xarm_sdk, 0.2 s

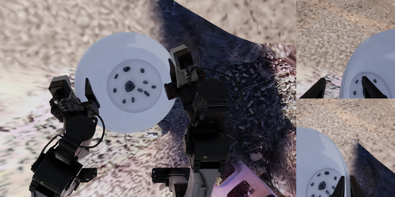R 488 -175 389, 77 31 -56, 37 -93 -2, 11. L 425 89 385, 82 18 -55, 19 -98 -3, 60. Camera 428 -104 948, -7 -1 -100, 0 -100 1
right.set_servo_cartesian([487.5, -175.1, 388.8, -178.0, -55.8, 19.8])
right.set_gripper_position(99)
left.set_servo_cartesian([424.9, 88.5, 384.6, -177.2, -56.9, 8.8])
left.set_gripper_position(558)

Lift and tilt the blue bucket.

right.set_servo_cartesian([486.7, -173.7, 390.7, -179.2, -56.6, 20.3])
right.set_gripper_position(0)
left.set_servo_cartesian([402.4, 87.7, 442.1, -185.3, -62.7, 11.0])
left.set_gripper_position(562)
